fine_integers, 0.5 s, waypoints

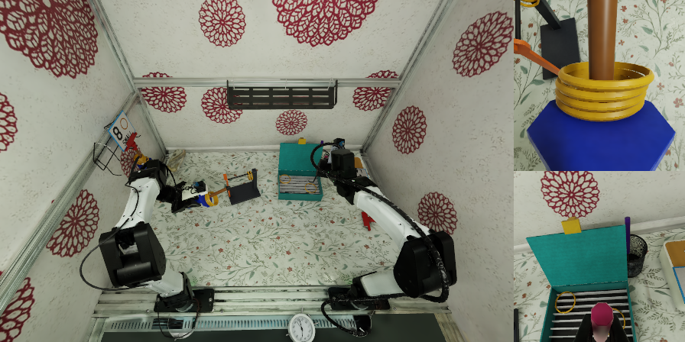R 438 -223 252, 87 2 -49, -7 -98 -17, 12. L 301 279 184, 22 -55 -80, -97 -18 -15, 19. Camera -127 54 885, 64 -1 -77, -1 -100 0
43821,-22255,25183,-26158,2240,-15204,1209,30089,27889,18386,20600,-18053,8112,1895

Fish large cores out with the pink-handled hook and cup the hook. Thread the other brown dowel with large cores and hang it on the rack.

50164,-24775,27704,-24631,1070,-16631,0,29887,27894,19410,20500,-18202,8378,0
